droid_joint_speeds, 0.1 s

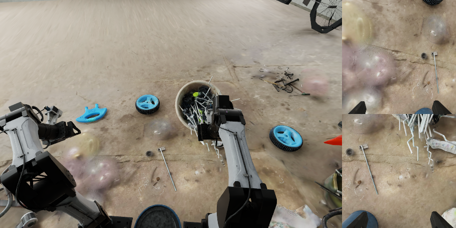R joints 0 86 84 -67 -4 -6, 339 -202 406, 37 8 -93, 12 -99 -3, 75. L joints 45 96 92 -72 27 22, 301 407 407, 48 -16 -86, 26 -91 31, 78. Camera -81 -60 1009, 67 4 -75, 6 -100 0

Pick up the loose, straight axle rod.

[0.21, 0.22, -0.23, 0.29, 0.02, 0.09, 0.28, 0.10, 0.13, -0.29, 0.27, 0.20, -0.26, 0.24]
